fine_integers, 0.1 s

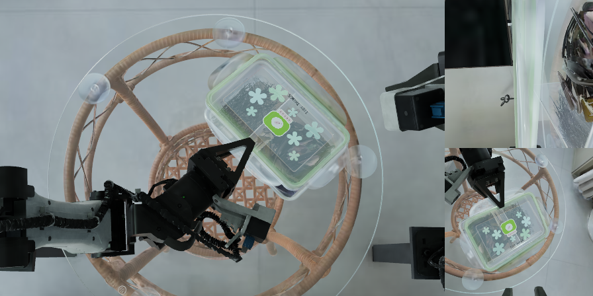R 154 -182 332, 11 66 -75, 91 23 33, 16. L 146 -32 96, 68 -71 -20, -17 11 -98, 10. Camera -8 -6 854, 20 1 -98, 2 -100 -1
15440,-18202,33167,-15274,-22068,-9255,1554,14588,-3232,9608,-8383,19624,-16375,1046

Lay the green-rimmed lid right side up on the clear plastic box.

15439,-18202,33165,-15284,-22058,-9251,1514,14648,-3035,8579,-8813,19335,-16503,0
